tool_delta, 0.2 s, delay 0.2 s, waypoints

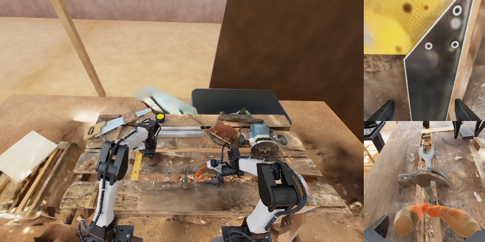R 151 807 309, -90 43 -2, 1 6 100, 87. L -164 855 463, 3 100 2, -1 -1 100, 70. Camera 869, 2 76 65, 100 -3 0

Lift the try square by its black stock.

R564510453499497501461 L499503505498501501501
